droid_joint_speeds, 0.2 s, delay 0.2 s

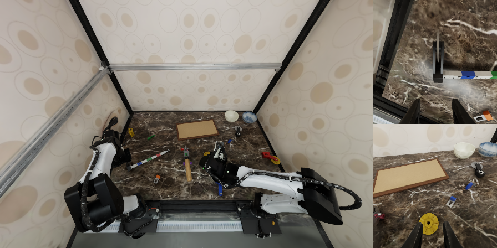R joints 62 80 42 -15 58 50, 267 -104 152, 89 -12 -44, -15 -99 -3, 25. L joints 23 80 57 -61 -6 -3, 224 423 112, 6 14 -99, 46 -88 -10, 42. Camera -55 64 799, 63 -1 -77, -1 -100 0

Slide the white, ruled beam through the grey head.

[0.00, 0.00, 0.00, 0.00, 0.00, 0.00, 0.74, 0.03, 0.09, -0.06, 0.15, 0.01, 0.02, 0.56]
